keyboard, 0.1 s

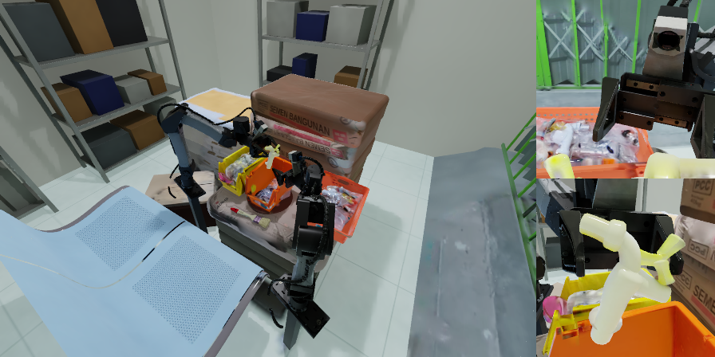R 64 579 744, -58 -3 81, 81 -2 58, 92. L 17 553 812, 76 -1 -66, -65 -6 -75, 75. Camera 841, 0 66 75, 100 0 0

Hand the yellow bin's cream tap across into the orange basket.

R> a4 f5 w8 e2 l1 L> x41
